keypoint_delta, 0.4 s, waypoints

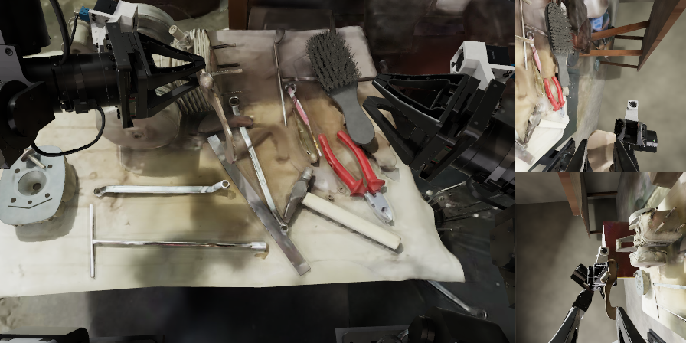R 131 296 230, -82 1 57, 3 100 3, 36. L -70 336 293, 90 25 35, 25 -97 5, 25. Camera 569, 2 90 44, 100 -2 0

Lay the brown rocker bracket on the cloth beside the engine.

R507519497527516536524507524 L407477478414628544410570539
